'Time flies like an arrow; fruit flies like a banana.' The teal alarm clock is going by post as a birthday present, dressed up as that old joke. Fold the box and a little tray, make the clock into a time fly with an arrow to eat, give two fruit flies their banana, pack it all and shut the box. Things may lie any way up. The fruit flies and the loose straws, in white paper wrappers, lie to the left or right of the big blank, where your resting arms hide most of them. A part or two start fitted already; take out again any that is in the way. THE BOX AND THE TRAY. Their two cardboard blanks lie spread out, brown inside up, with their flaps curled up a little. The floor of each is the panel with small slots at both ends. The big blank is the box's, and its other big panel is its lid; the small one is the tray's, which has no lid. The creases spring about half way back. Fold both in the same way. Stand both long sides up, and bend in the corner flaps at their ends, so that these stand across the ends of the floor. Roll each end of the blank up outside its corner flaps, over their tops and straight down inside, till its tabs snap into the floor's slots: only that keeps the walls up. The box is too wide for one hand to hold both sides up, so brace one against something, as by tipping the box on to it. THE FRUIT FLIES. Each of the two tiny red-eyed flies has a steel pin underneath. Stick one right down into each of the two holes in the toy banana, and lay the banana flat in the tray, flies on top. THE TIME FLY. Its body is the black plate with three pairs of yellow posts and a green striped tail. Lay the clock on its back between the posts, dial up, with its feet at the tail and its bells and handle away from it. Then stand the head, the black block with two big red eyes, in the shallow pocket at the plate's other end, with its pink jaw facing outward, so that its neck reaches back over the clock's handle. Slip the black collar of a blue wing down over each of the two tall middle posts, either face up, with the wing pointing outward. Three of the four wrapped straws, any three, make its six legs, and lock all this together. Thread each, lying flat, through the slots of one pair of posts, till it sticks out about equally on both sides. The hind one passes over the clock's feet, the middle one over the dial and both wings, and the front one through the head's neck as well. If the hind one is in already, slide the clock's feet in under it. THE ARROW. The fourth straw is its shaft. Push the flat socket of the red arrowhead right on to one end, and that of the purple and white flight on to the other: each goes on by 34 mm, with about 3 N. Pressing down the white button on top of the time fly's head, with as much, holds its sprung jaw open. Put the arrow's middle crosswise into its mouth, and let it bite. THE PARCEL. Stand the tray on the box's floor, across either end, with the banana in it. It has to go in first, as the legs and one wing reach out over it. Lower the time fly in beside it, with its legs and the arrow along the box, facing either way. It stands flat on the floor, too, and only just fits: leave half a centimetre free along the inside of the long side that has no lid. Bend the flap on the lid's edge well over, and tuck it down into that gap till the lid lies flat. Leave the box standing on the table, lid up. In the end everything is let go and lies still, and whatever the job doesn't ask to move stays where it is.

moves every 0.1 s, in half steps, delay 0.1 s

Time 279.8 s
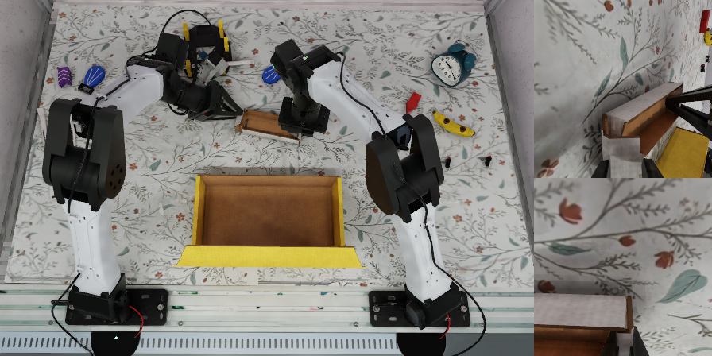C572 R520716348499600494598499478008 L485710359580559498558420484021

L514520490503494514500
L516524491506494519500
L514524490506496519500
R497500503 L511522493503496514500
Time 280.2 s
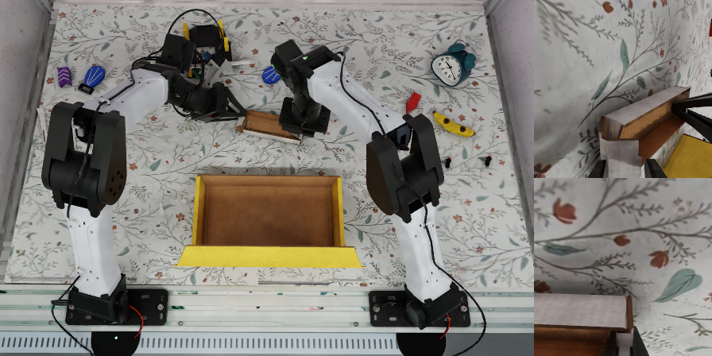C572 R521716348501600494598498478008 L487711358576565502564425482025

R495500502 L505522493499498508500
R495500502 L504522491
R497500503 L504522491
R497500503 L504520491
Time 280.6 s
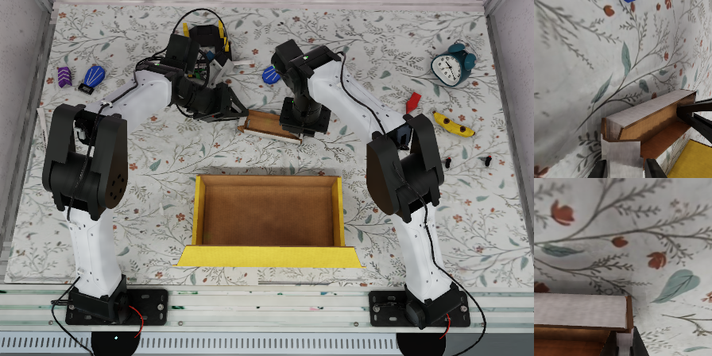C572 R521716348501600494597498478008 L487711359573568504567428482025

R497500503 L504520489
R495500502 L504520489
R495500502 L504520489
R495500502 L504520489
R495500502 L504520489
R495500502 L504518489
R497500503 L504516489
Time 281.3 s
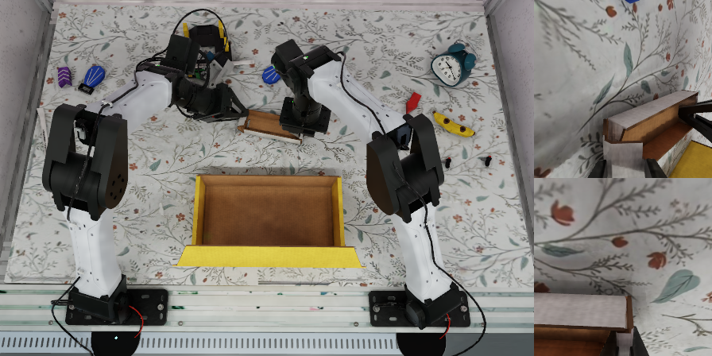C572 R521716348501600494597498478008 L487711359573568505567428482025

R497500503 L504516489
R497500503 L504514491
R495500502 L504514491
R495500502 L504512489
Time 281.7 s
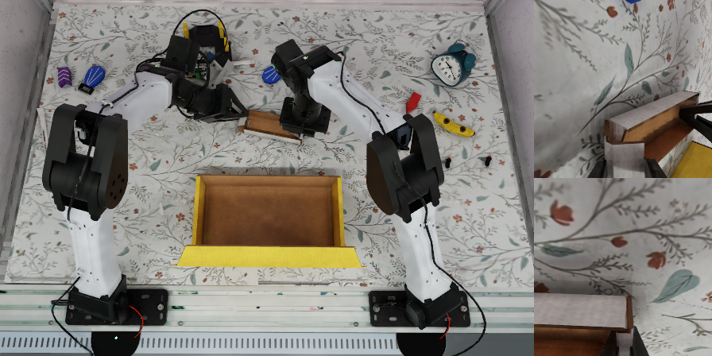C572 R521716348501600494597498478008 L488712359573568505568429482025

R495500502 L504512491
R497500503 L502512488
R497500503 L502512490
R497500503 L502514490
R495500502 L502512490
R495500502 L502512490
R495500502 L502512490
R495500502 L502512490
R497500503 L502512490
R497500503 L502512490
R497500503 L502512490
L502512490
L502512490
L502512490
R497500503 L502512490
L502512490
R497500501 L501510492
R497500503 L501510492
R497500503 L500510494
R495500502 L500510494
R497500503 L500510494
R495500502 L500510494
R495500502 L500510494
R495500502 L500510494
R495500502 L500508494
R495500502 L500508494
R495500502 L500508494
R495500502 L500508496
R495500502 L502510494501498509500
R495500502 L502514494506496517500
R494500504 L502516494510494525500
R496500505 L506512496515492529500
R504500500 L493488523525488529500
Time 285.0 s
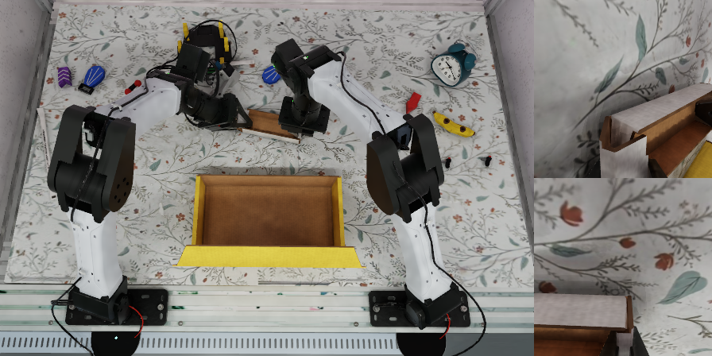C572 R520716348499600494598500478008 L489716355567574503573434482025

R504500500 L491490524525488529500
R504500500 L490490526527488530500
R504500500 L488490525527488530500
R504500500 L488490527529488530495
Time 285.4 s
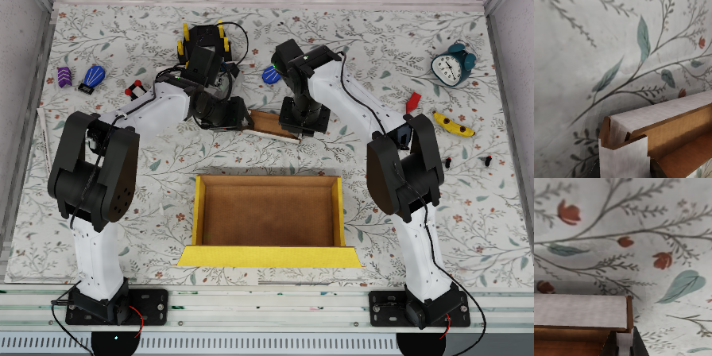C572 R520716348499600494598499478008 L490716354558581510581445479025

L488490527529490530495
L488490527529490530495
L488490527531494531500
L489490528533494532495
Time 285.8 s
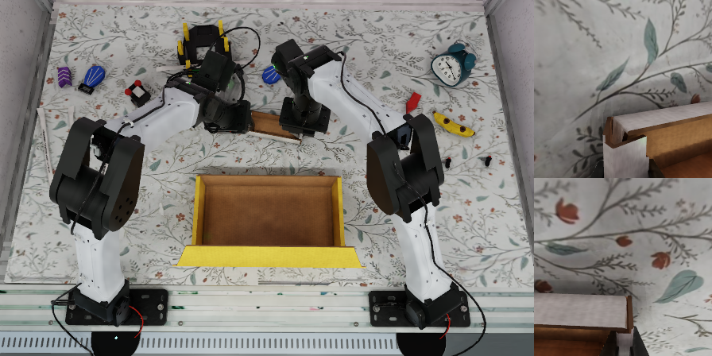C572 R521716348500600494598499479008 L490717354543588519589461478022

L488490527533494532500
L488490527531496531505
L488490525533498532500
L487492523532498534500
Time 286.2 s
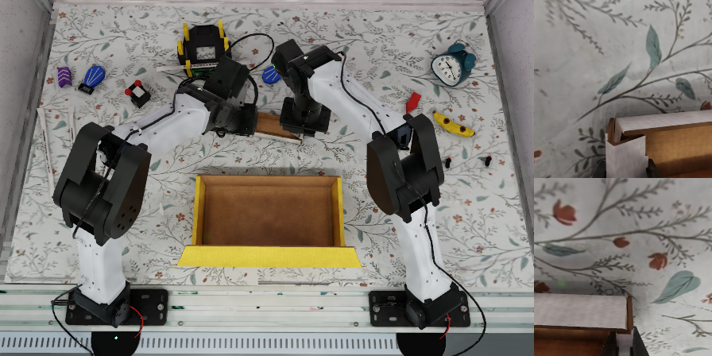C572 R521716348501600494598498479008 L490717355532591528594474477021

L487494523532500534500
L487496523530500533500
L486498520528502532500
L486498520524502526500
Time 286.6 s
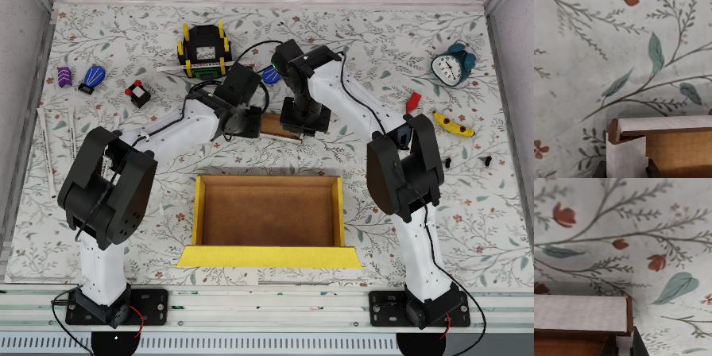C572 R521716348501600494598498479008 L490717356522591535596486477021

L487498518518504520500
R497500497 L487500518516504515500
R497500497 L489500517514504514500
R497500497 L489500517512504513500
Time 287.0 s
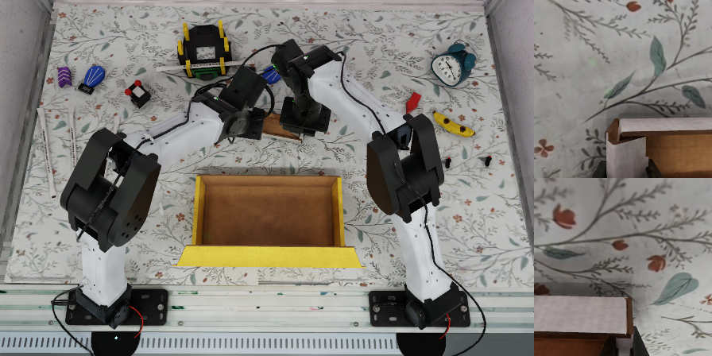C572 R521716348501600495598498479008 L490716356517590540597492477021

R497500497 L487500517512504513500
R497500497 L487500517513506511500
R497500497 L490500515513506511500
R497500497 L490500515511506511500
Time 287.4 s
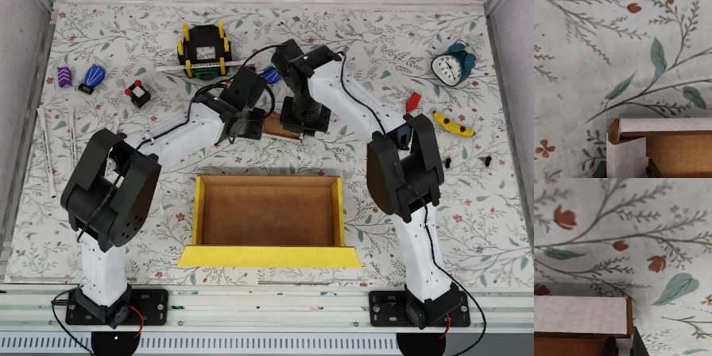C572 R521716348501600495598498478008 L490716356516590540597493477021

L488500515511504511500
L488500515511504511500
L488500515511504511500
L488500515511504511500
L488500515511504511500
L488500515511504511500
L488500515511504511500
L488500515511504511500
L490500515509504510500
L490500515509504510500
L491500514509504510500
L495500507505502504500
L500500500500500500500
L496494500
L490486503
L486478503
L483470506
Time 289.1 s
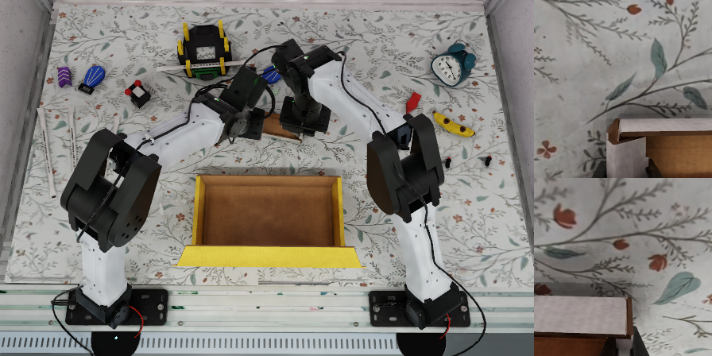C572 R521716348500600494597499478008 L490716356515590541597494477021

L475452510
R505500504 L471436515
R508500507504498495500 L466420521503500497500
R515500512505498491500 L463408529505500491500
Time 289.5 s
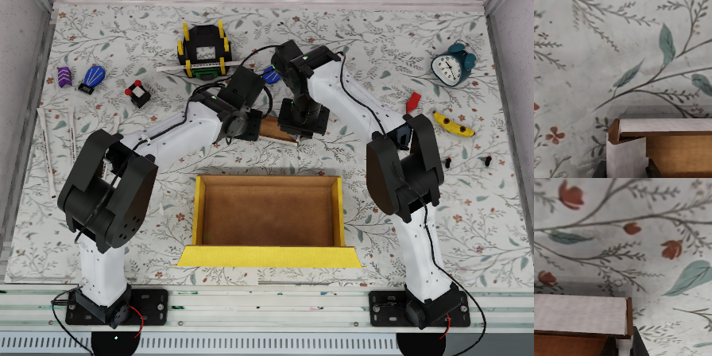C572 R519716346497600491597501478008 L488716354514592538597494477021

R520502514509498488500 L464410533500504477500
R529506515508498484500 L467416537495506462500
R536510513509498482500 L471428538490506453500
R540512513509498478500 L472434539489506449500
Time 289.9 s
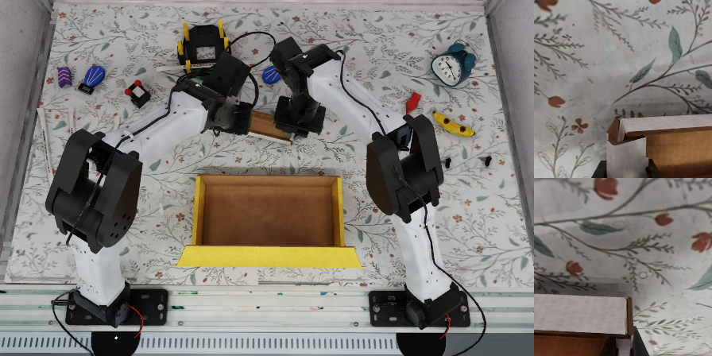C572 R515715346489599490597509477008 L484712355522593530596485475021

R545514511507496475500 L475440538489506449500
R548514508506496472500 L474444539489506449500
R554516505507496471500 L474450541489506449500
R557518502505496470500 L473458543488506448500
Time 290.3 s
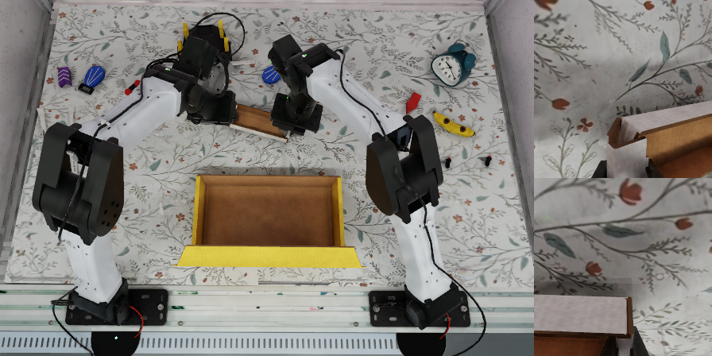C572 R513714348486599492596512476008 L481709356544588518589461476021

R558520499503496469500 L468460544487504450500
R559520497501496468500 L466458545487504450500
R560520495502494467500 L461458545490500453504
R560520493502494467500 L456460548492498459500
